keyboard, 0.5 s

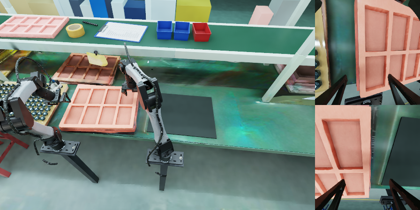R -151 786 722, 1 100 5, 100 -1 -2, 93. L -590 791 659, 25 92 30, 97 -26 -1, 92. Camera 928, 0 78 63, 100 0 0

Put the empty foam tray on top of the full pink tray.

-
